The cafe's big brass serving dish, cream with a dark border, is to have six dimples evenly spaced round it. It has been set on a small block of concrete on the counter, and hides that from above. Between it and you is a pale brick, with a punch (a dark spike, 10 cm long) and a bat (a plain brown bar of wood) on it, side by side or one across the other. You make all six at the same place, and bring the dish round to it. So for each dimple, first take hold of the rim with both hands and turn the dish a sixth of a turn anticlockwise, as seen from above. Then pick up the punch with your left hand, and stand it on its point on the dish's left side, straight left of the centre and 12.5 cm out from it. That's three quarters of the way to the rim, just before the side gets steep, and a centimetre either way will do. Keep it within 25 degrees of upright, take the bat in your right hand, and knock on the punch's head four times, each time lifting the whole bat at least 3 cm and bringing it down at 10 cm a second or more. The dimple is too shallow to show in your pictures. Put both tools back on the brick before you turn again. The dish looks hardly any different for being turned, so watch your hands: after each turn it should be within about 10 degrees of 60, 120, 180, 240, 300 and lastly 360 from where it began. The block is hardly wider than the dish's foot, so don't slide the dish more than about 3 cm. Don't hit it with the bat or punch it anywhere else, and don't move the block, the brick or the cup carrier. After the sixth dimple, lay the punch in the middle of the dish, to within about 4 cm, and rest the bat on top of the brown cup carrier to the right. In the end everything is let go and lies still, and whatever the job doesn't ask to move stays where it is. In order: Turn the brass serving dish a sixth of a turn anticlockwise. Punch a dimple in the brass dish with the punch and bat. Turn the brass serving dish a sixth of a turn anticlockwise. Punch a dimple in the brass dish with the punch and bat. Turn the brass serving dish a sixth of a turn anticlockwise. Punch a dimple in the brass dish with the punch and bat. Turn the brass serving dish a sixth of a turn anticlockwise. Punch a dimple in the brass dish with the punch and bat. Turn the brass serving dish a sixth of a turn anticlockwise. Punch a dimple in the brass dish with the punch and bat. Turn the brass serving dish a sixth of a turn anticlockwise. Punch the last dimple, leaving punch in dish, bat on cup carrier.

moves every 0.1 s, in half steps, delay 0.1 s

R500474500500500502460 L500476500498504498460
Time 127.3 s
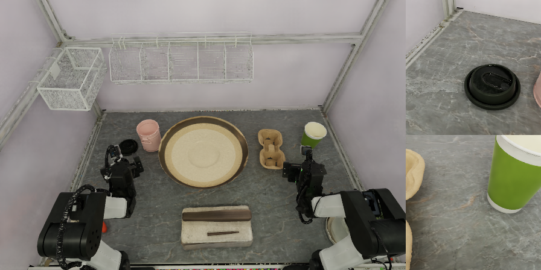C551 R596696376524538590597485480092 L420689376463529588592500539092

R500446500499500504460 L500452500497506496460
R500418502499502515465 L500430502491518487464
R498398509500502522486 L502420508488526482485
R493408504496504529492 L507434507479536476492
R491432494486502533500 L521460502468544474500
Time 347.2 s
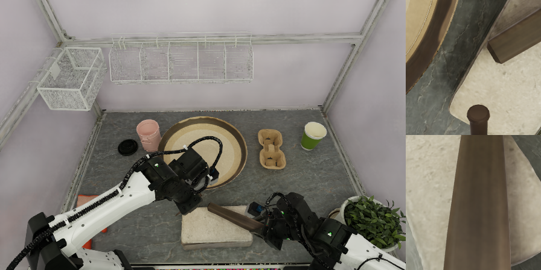C551 R540690312436572528542503591031 L491674328527594520555502416009

R487382515507510507490 L484442571529506460492
R485384517507512507490 L486438572532506457492
R475390529509516506490 L490434571534508456492
R469396541509518506490 L490430571536508456492
R456406554510518508490 L493426575538508456492
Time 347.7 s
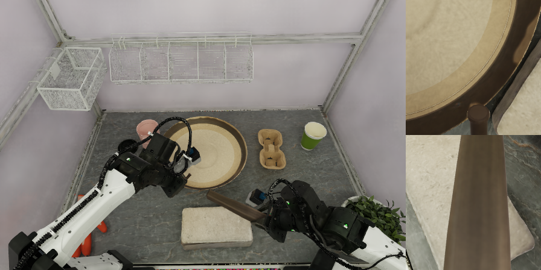C551 R538673314438572531547502588031 L484668343544584532559500419009

R448412566510520510490 L493424575538508454492
R439418573513520512490 L493422575540508453492
R434420577515518513490 L493422575542508455492
R430414579518518517490 L493428577542510455492
R425408584520518518490 L492434581542510457492
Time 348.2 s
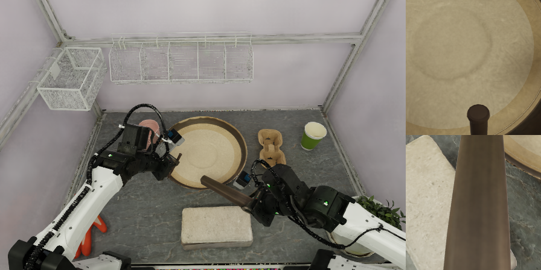C551 R530669323447578534556502583031 L479662357560566545562497422009

R420404587520518520490 L488444584542508457492
R418404588521518522490 L488448584543508459492
R419406586521518522490 L486450584545506458492
R421406585522518520490 L484448585546506456492
R419406584522518520490 L484456581547504458492
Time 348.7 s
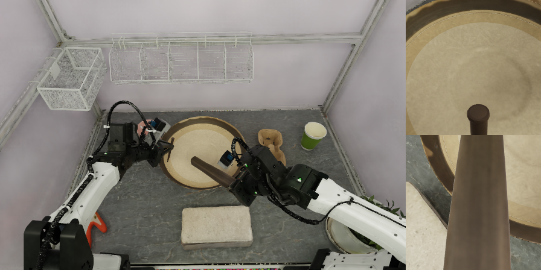C551 R520663336451577540564501577031 L473663374570545555564493423009

R419408584520518520490 L483462577547504460492
R424414578520516518490 L490476553543506471492
R433420571518512517490 L496482531537508480492
R442426558517508515490 L502478512533508489492
R461438538515506515490 L503476505529506494492
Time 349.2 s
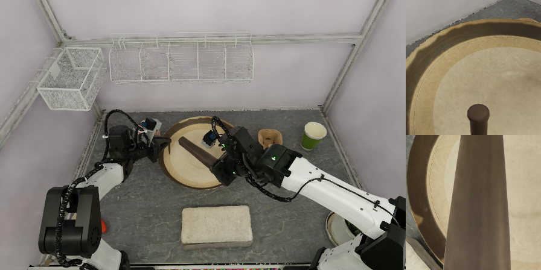C551 R508656348452575545569501573031 L471670384575528559564490424008

R475446526515504513490 L500480502526506497492
R484450520515504513490 L500486502522504498492
R484450520515504513490 L500488500520504498492
R482448520515504513490 L498486500518504498492
R482448520515504513490 L498484500518504498492
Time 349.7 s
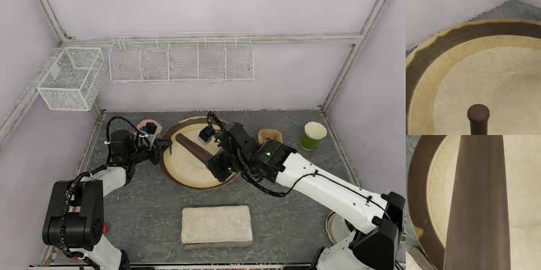C551 R507655349452575546569500572031 L471673384576524560563493423008

R483452518515504513490 L498488500514504499492
R484466513510502510490 L498494498512502500492
R487480509507500507490 L496498499510502500492
R489486504505500505490 L495498497508502498492
R492490502 L495498497506500499492
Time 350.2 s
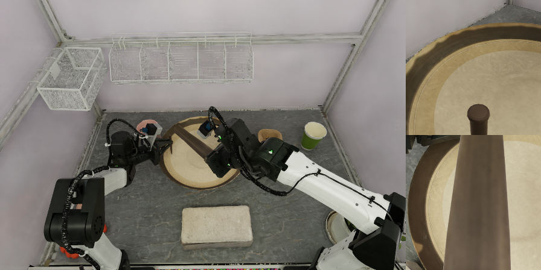C551 R506650351450570550570500571031 L471673384577521560562496422008

R494496501 L495498497
L493498497
L493498497
L493498497
L494498499
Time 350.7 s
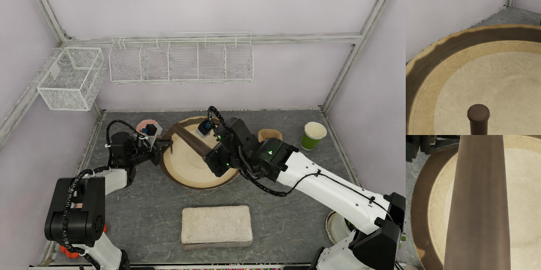C551 R505649351449569551570500571031 L471673384577520560562497421008

L496498499
L496500499
hold
hold
hold
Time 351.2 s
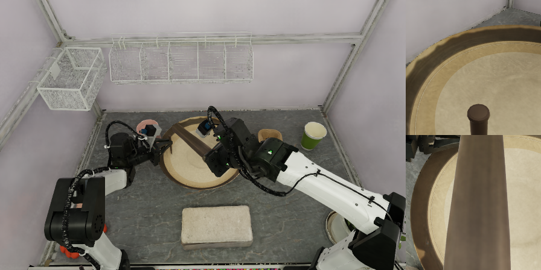C551 R505649351449569551570500571031 L471673384577519560562497421008

hold
R486502513 L500502500
R469502529 L500504500
R457502539
R455506542
R457506541 L500504502
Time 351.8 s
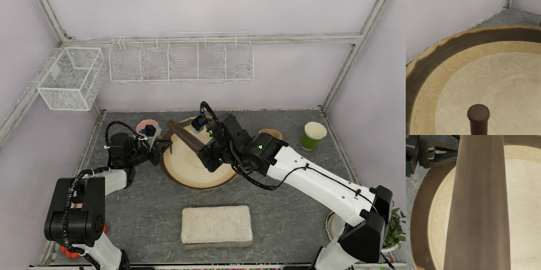C551 R499649356448569551570500571031 L471673384577519560562498421008

R459504541 L500504502
R461502540 L500504502
R463506540
R483520526
R500534508495500495490
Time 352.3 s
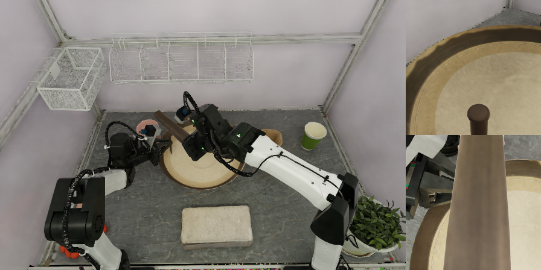C551 R488648365447566552570500571031 L471673384577519560562498421008

R514564497495498493490
R513588495495498495490
R513598495
R512558498
R508478500505498507490
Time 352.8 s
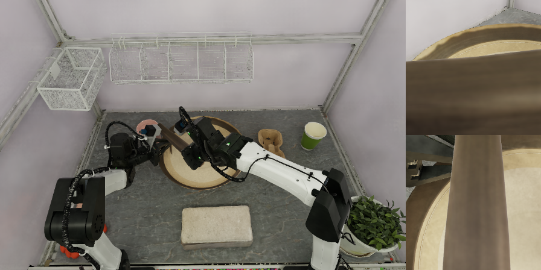C551 R487665366450570551570499571031 L471673384577519561562497422008

R513442495
R515412495
R515394495
R517450493
R520522488492498489490
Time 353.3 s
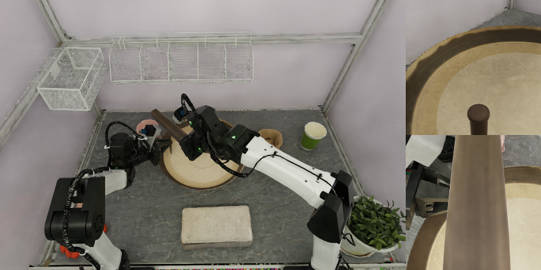C551 R485644367444562555571500571031 L471673384577519561562498422008

R522600487486498482490
R522626487487498484490
R517616493492498491490
R510566498
R505482503505498507490
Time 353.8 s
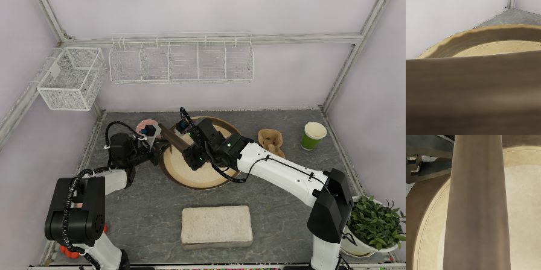C551 R488665365450571550570499571031 L471673384577519561563497422008

R511442496
R515438495 L500496498
R515418495
R519426492 L502496498
R522452487495498493490 L502496498
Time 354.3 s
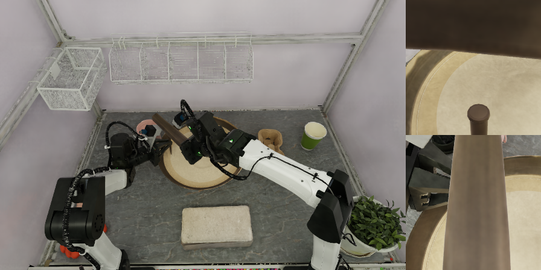C551 R486654367447566553571500571031 L471674384577520561563497422008

R518504490492498491490 L502496500
R520562488489498486490
R520604488487498484490
R518614490489498488490
R513600495
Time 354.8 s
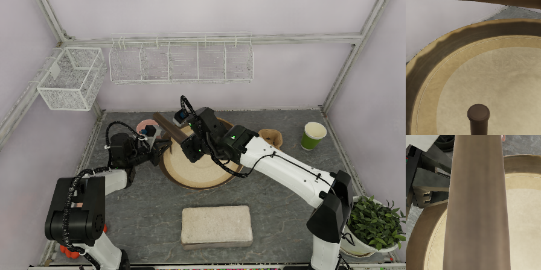C551 R488659365450571550570499571031 L471674384577520561562497422008

R506556501
R503482504506498509490
R512444498 L500494500
R515438495 L500496500
R513416495
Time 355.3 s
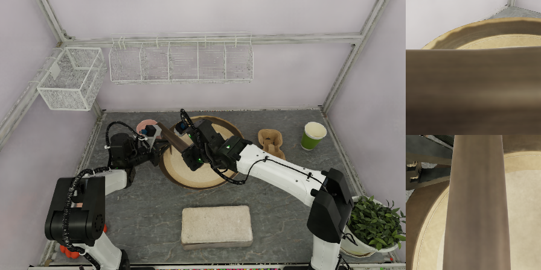C551 R487663366449569551571499571031 L471674384577520561562497422008

R517418493
R520444488495498493490
R520502488492498491490
R520568488489498486490
R522614489487498484490
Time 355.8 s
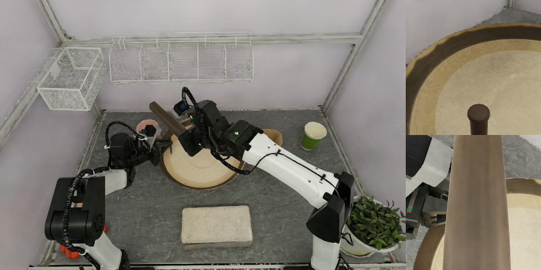C551 R486646367445563554571500571031 L471673384577519560562498421008

R518614490492498489490
R511590496
R506546501505498507490
R506494501505498507490
R513470495
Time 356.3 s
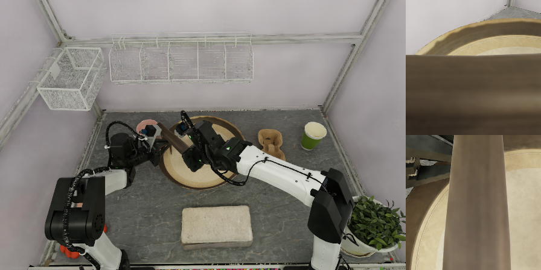C551 R487667366449569552571499571031 L471674384577520561562497422008

R515458495
R515458495
R515460493
R518472490
R520476490495498495490
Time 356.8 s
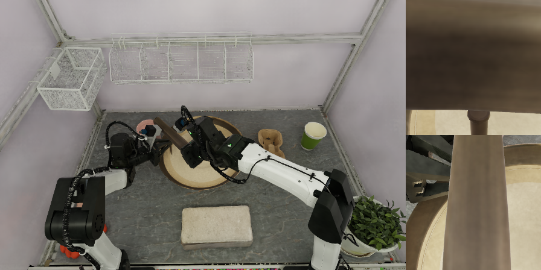C551 R486660366448567552571500571031 L471673384577519560562497422008

R519476492495498495490
R517480493495498495490
R517486493495498495490
R517492493495498495490
R517500493495498493490
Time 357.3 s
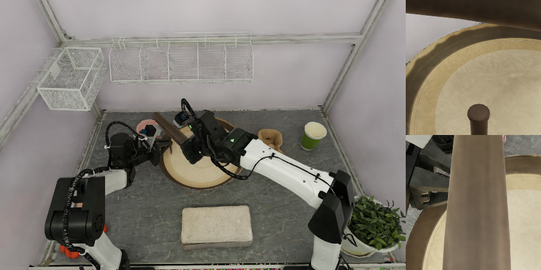C551 R487654366447566553571500571031 L471673384577519560562497422008

R515504493495498493490
R513506493495498495490
R513510495495498495490
R513512495495498495490
R513512495495498495490
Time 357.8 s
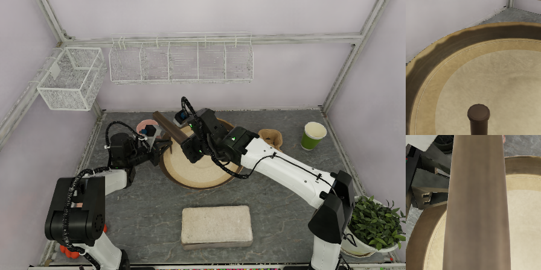C551 R487653366447567553571500571031 L471673384577519560562497422008

R511510496495498495490
R509508494
R505504495
hold
hold
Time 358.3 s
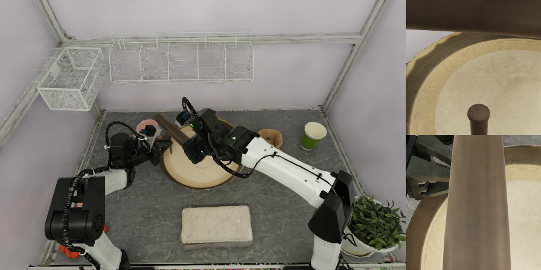C551 R488655365449569551570500571031 L471673384577519560562497422008

hold
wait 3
R520500480
R539502462
R556502444
R560484443505502507490
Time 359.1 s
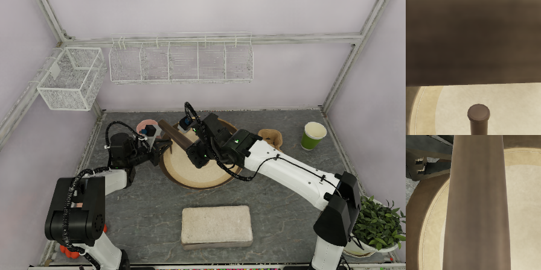C551 R495660360452573548570499571031 L471673384577519560562497422008

R554474444508502511490
R548478445510502510490
R544488444508498509490 L500472500
R544498444505498507490 L500444500
R546504446503494505490 L502420498498500502492
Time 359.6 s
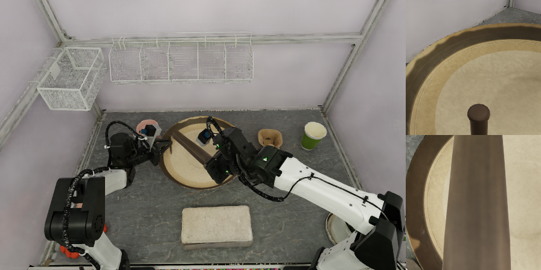C551 R508658348450572549569500572031 L471673384577521560563495422008

R546506444503490504490 L504396497503502504492
R544508442503486504490 L513384481504506511492
R543512440500484502490 L519388464504508520492
R545518438500482500490 L529420439497510527492
R547522438497482496490 L536448424492512530492
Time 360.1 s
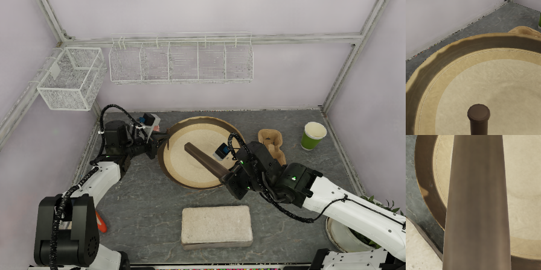C551 R518659337445570546564500576031 L472658380575531559563495422008

R552528434497480495490 L536474417488512531492
R554532434495480493490 L534486416488510531492
R556538432495480493490 L531488420490508533492
R556540432492482491490 L531484422494508532492
R552550434492482491490 L528482427496508529492
